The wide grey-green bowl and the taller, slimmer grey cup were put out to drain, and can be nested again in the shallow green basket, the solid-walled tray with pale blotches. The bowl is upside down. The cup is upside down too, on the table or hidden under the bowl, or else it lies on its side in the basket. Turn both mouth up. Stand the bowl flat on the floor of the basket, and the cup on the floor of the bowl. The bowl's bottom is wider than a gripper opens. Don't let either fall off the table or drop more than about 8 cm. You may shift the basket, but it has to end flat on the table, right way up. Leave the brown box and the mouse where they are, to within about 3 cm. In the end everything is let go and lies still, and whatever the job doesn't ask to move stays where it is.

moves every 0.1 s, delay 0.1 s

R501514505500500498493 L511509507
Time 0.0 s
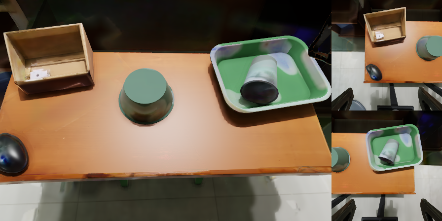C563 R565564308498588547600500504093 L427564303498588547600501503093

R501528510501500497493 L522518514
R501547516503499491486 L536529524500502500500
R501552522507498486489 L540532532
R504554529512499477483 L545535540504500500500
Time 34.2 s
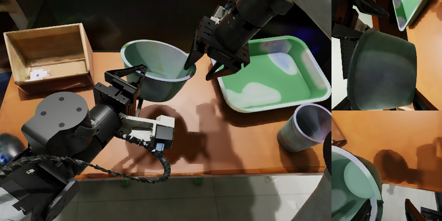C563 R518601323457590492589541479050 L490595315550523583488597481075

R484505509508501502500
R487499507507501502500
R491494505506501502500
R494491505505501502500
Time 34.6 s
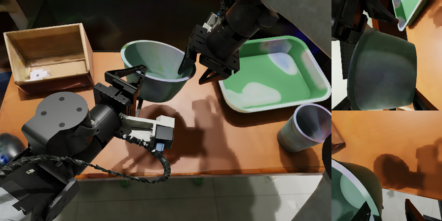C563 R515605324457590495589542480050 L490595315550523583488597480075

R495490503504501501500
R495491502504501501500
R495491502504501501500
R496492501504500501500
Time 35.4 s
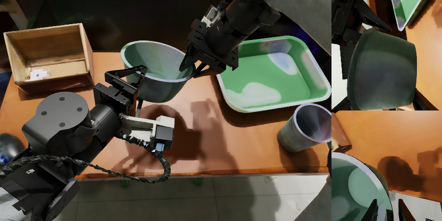C563 R514602325455589499588544482011 L490595315550524583487597480075

R500502500499500500489
R500502500499500500495
R500502500499500500495
R500502500500500500495
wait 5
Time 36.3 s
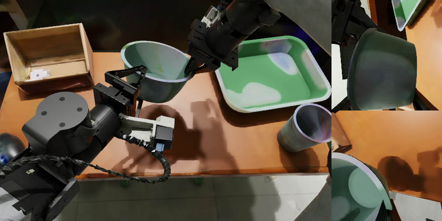C563 R513602325455589499588544481005 L490595315550524583487597480075

hold
hold
L500498501
L500498501
L500498501501500500519
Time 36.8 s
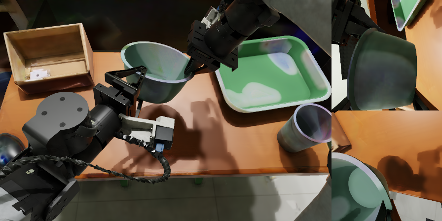C563 R513602325455589499588544481005 L490595315550524583487597479075

L500498501501500500519
L500499501501500500513
R499497501 L500502500
R499497501 L500503500
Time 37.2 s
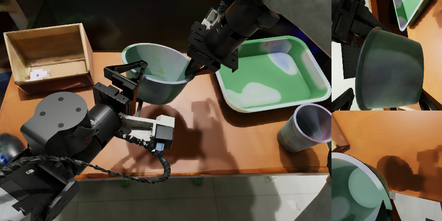C563 R514603325456590499588543481005 L490594315550522584488597481092

R499497501 L500503500
R499497501 L492500489
R499497501 L485496478
R499497502 L476493475494497498500
R500498502 L471494479488493496500
R515500507503500498495 L466501492479488493500
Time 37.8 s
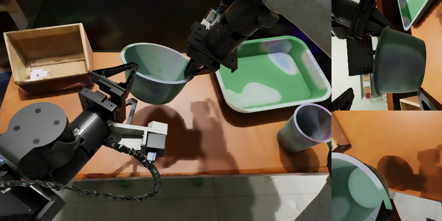C563 R514603325455589498588543481005 L485586309549517585493599485092

R529501511505501497495 L465510502470485491500
R549504517508502495495 L463512508466482488500
R566506521510503494495 L464512507465481486500
R576508521512502492495 L466514506465480484500
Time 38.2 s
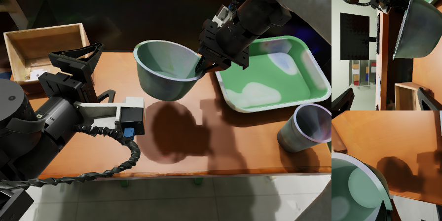C563 R526604329459591504589541479005 L473579313536529589510594466092

R578508521514500491495 L467514505465480483500
R579507522515499490495 L468514503467479482500
R579506523516498490496 L469512502469479482500
R577507523515498490495 L473512499472481483500
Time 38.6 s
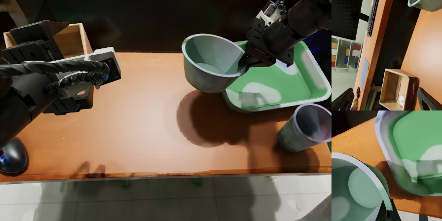C563 R552607336468593518591536479005 L462576318523545586534579450092

R575510523514498490496 L476513498474482484500
R567512522512498491496 L480514496478485486500
R561514522510498492496 L484514495480487487500
R551510522509498493496 L488513494483489489500
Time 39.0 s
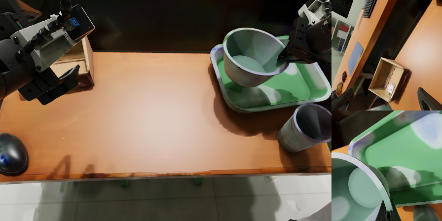C563 R575609341476593529593530480005 L455574320515556581553565446092

R544506521510498494496 L491512495486491491500
R534504517508498495496 L495512493489495494500
R528504514507498496496 L497513493491497496500
R518503511505498498496 L498512493492498497500
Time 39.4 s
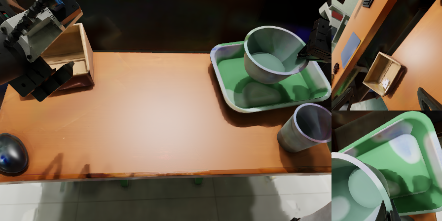C563 R586611345481592535595527482005 L453574320513560579560558445092

R511503508503498499496 L499511494493499498500
R506502506 L499510495494499498500
R504502506 L499509496494500498500
R503502505 L499508496495500499500
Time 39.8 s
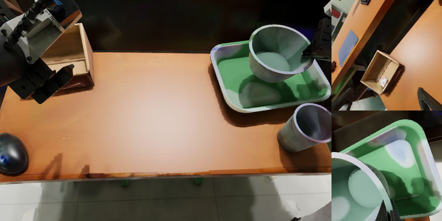C563 R588611347482591537595526484005 L453576320513563577561556444092

R503503504 L500505497497500499500
R503503503 L501502498
R502501502
R500499502
